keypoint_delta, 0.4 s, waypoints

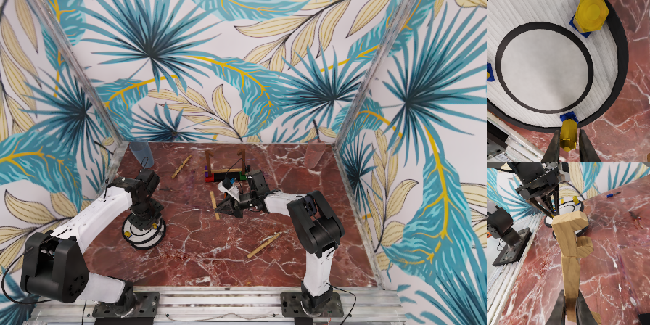R -82 791 408, -94 30 -15, -4 36 93, 11. L -313 798 348, 0 100 0, 56 0 83, 18. Camera 911, 2 78 63, 100 -2 0

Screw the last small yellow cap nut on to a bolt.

R500500500499504511500496490 L499500500491500484510500515
